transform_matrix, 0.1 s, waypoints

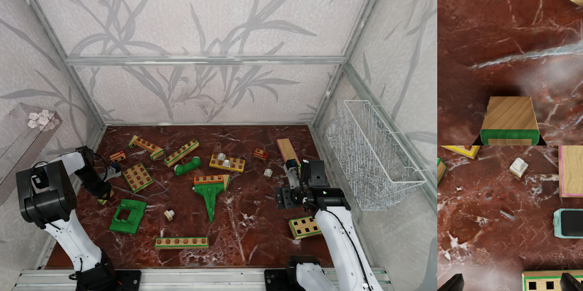R 235 -294 175, 50 9 -86, 17 -99 0, 82. L 314 422 24, -3 -3 -100, -49 -87 4, 31. Camera -130 -57 876, 64 0 -77, 0 -100 -1
right matrix: 0.847 0.168 0.504 0.235 0.143 -0.986 0.090 -0.294 0.512 -0.004 -0.859 0.175; gripper: 0.082
left matrix: 0.872 -0.489 -0.035 0.314 -0.490 -0.871 -0.025 0.422 -0.018 0.039 -0.999 0.024; gripper: 0.031

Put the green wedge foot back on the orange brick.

right matrix: 0.648 0.391 0.653 0.252 0.268 -0.920 0.285 -0.230 0.712 -0.009 -0.702 0.190
left matrix: 0.870 -0.493 0.000 0.347 -0.493 -0.870 -0.007 0.367 0.004 0.006 -1.000 0.071; gripper: 0.000
